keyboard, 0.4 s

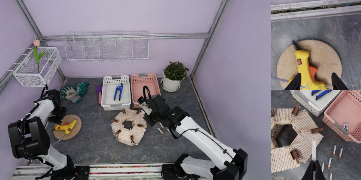R 64 674 382, -33 80 50, 71 -14 69, 6. L -494 797 421, -30 95 8, 9 -6 99, 53. Camera 874, 0 77 64, 100 0 0

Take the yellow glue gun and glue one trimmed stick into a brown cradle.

R> a8 w1 x6 L> a9 f3 s6 k1 q2 l1 x1
